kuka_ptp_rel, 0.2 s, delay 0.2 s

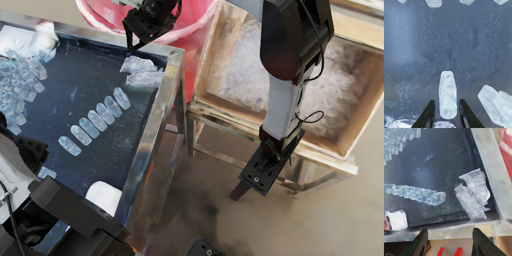R joints -8 103 91 -61 -25 -2, 401 -176 176, 32 38 -87, 2 -92 -40, 57. L joints -1 118 93 -55 -3 -20, 432 193 78, 17 4 -98, 34 -94 2, 32. Camera 44 108 732, 22 -30 -93, -81 -59 0

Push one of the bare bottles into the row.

R: GRIP(58.3)
L: PTP_REL {A1 0.02, A2 0.19, A3 -0.55, A4 0.79, A5 -0.18, A6 -0.19}
L: GRIP(31.4)
